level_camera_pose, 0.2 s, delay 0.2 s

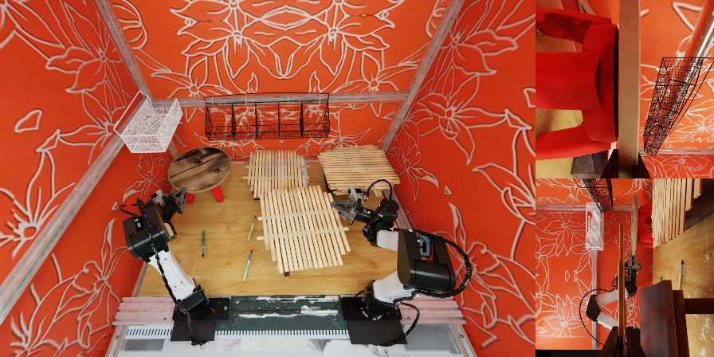R 233 709 475, -91 0 42, 0 100 2, 6. L -401 759 599, 34 0 94, 0 -100 0, 9. Camera 909, -2 75 66, 100 3 0
R558677369409500542500600502006 L400690400534500594500400500009

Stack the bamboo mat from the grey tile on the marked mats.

R558677369409500542500600500000 L400690399534499594501400499061
